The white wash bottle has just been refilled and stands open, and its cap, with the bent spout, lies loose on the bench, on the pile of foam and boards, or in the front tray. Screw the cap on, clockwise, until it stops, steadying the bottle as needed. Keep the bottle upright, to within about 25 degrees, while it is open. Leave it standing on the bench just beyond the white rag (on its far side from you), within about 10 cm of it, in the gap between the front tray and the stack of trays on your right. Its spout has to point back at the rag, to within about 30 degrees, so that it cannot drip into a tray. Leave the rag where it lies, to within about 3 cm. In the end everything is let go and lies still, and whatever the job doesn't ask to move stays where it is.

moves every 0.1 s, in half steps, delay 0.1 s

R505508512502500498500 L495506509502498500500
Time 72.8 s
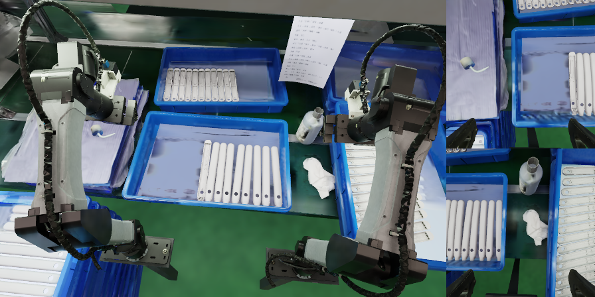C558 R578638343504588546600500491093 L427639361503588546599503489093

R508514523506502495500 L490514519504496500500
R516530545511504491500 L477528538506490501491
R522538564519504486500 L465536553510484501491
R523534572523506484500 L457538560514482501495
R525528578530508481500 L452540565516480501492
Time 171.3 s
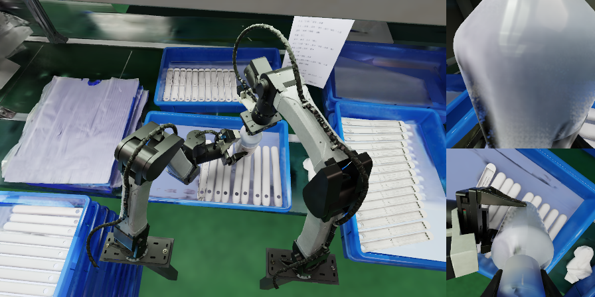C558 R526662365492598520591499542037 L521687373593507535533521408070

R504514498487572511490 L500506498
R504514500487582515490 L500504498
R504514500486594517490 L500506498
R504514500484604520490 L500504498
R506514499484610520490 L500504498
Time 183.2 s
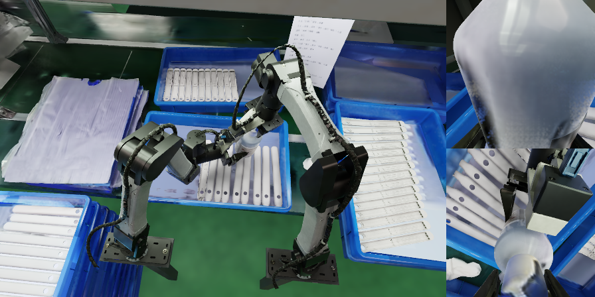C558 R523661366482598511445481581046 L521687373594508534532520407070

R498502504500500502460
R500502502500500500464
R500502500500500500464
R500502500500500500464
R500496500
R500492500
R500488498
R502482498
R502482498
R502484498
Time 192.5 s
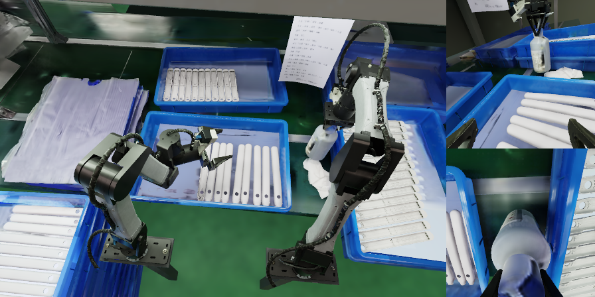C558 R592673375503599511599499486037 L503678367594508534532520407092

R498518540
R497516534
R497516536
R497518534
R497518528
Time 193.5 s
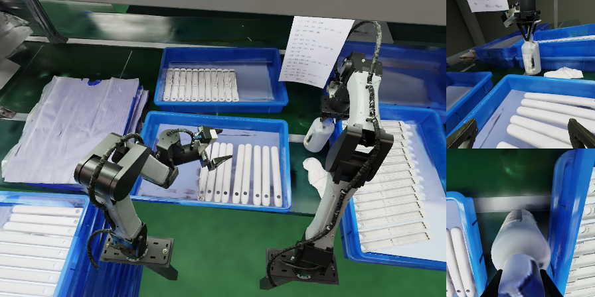C558 R593676385503599513599499486037 L503678367594508534532520407092

R493514509
R495510509
R495510509
R495510510
R495512510
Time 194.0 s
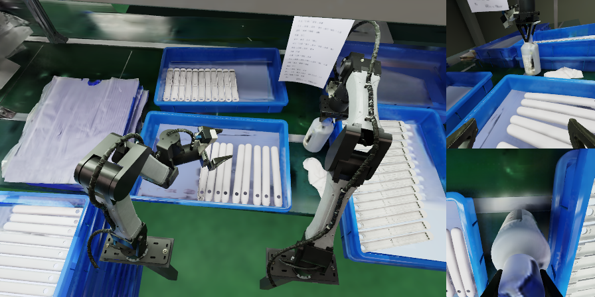C558 R593676385503599512599499486037 L503678367594508534532520407092

R495510509
R496508504
hold
hold
hold
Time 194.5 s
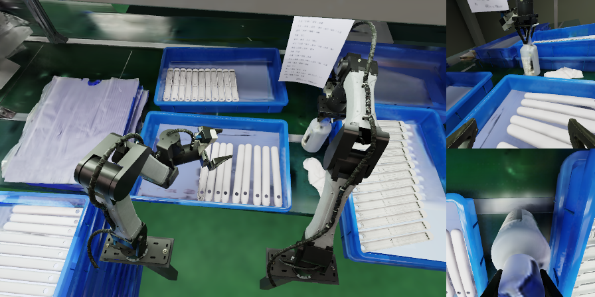C558 R592678386503599511599499487037 L503678367594508534532520407092

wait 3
R502504500
R502508500
R502514500
R502520500502500498490
R502524500
R502520500
R502506504506500497490
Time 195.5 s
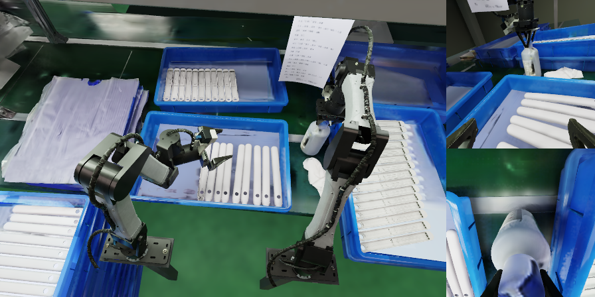C558 R592682386502600509599499487037 L503678367594507534532520407092

R502506504506500497490
R500508504
R502508504
R503508506
R503508506
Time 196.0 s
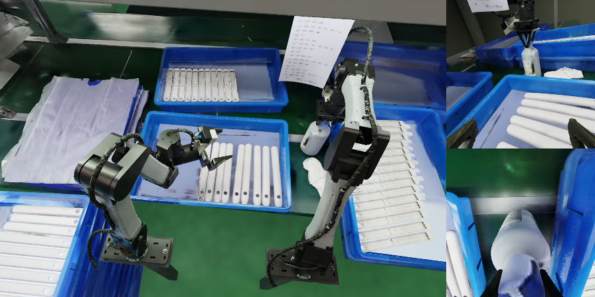C558 R592682385503599510599499487037 L503678367594507534532520407092

R503508506
R503508506
R503508506
R503508506
R503506508
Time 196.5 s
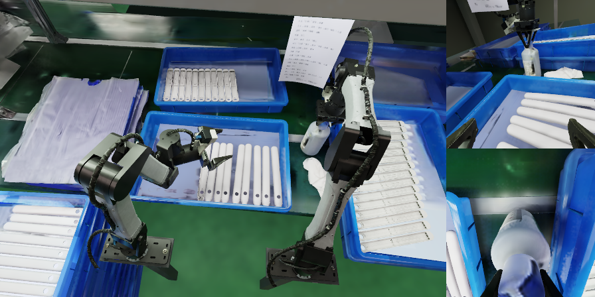C558 R592682385503599511599498487037 L503678367594507534532520407092

R503506508
R503506508
R501506508
R501506506
R503506506
R501506506502500500528
R501506506502500500528
R501506506500500500525
R495502486494500503500
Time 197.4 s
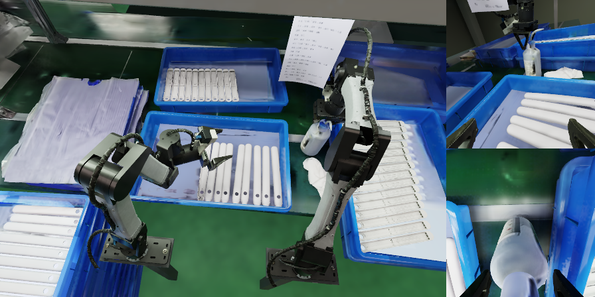C558 R593683388505599516599497487063 L503678367594507534532520407092

R492500479490500503500
R492498477490500503500
R492492477492500503500
R494484480496500502500
R496460480506500501500
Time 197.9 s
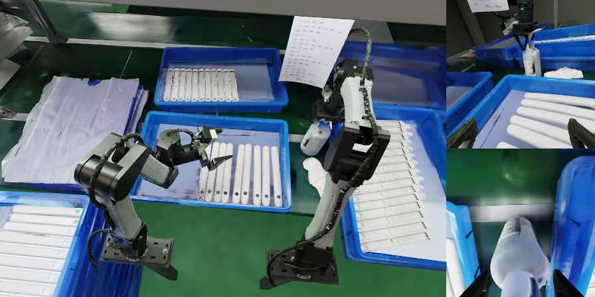C558 R593684388505599514599497487064 L503678367594507534532520407092

R496436478516500501500
R497408462526500498500
R498380454536500497500
R501370442544498496500
R506376433546498496500
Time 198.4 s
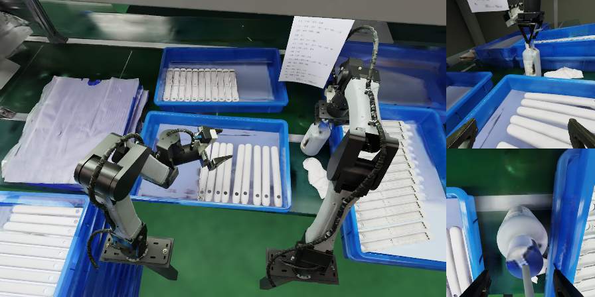C558 R591674380506598520599497486064 L503678367594507534532520407092

R506408435538496497500
R504434451530496497500
R501456470522494500500
R500470478518494500500
R500472482516494501500
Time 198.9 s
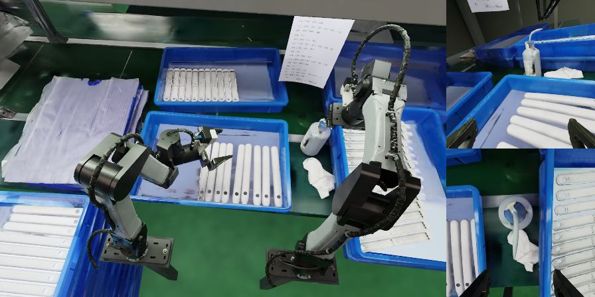C558 R592660368508593536599498484064 L503678367594507534532520407092

R498468482516494499500
R499466488516494499500
R499468490516496499500
R499472488514496499500
R499474486514496499500
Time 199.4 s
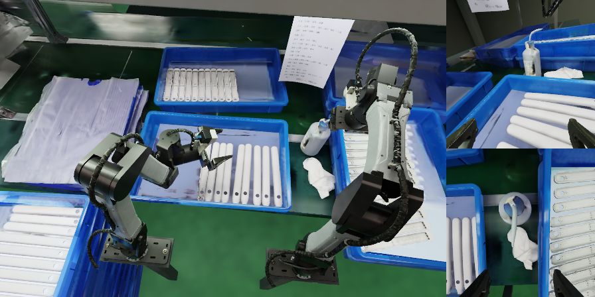C558 R592658365508592539599498485064 L503678367594507534532520407092

R499472486514496499500
R499474490514496499500
R500476496512496499500
R500480500510496499500
R500482502510496499500
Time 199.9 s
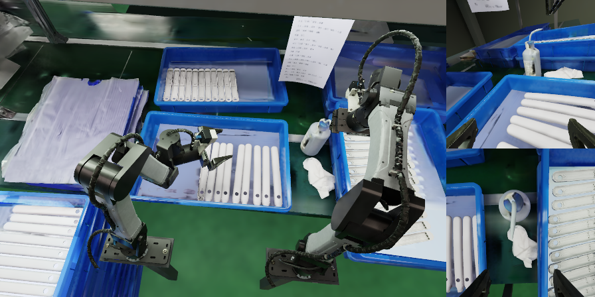C558 R592657362508591541599498485064 L503678367594507534532520407092

R500482502510496499500
R500482502510496499500
R498482500510496499500
R498486500508498499500
R498492500
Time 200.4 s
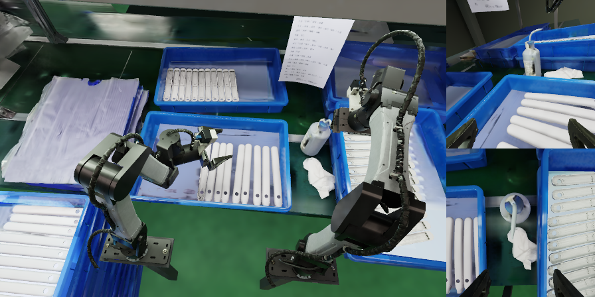C558 R592655362507589544599499486064 L503678367594507534532520407092

hold
R500504502
R502504500
hold
hold
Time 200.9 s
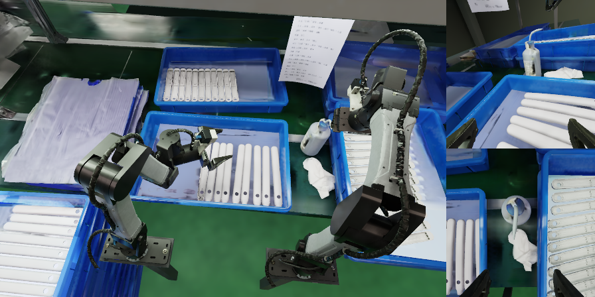C558 R592654363507589546599499486064 L503678367594507534532520407092

hold
hold
hold
hold
hold
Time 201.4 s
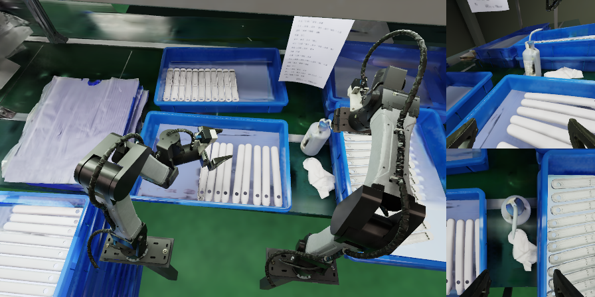C558 R592654363507589546599499486064 L503678367594507534532520407092

hold
hold
hold
hold
hold
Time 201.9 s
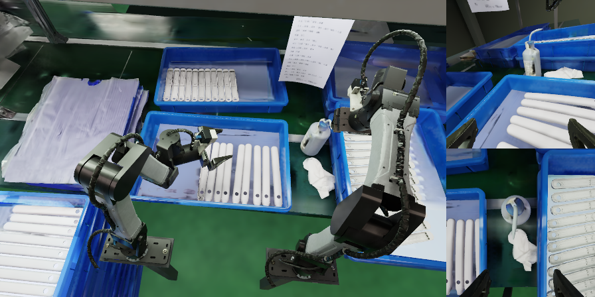C558 R592654363507589546599499486064 L503678367594507534532520407092

done
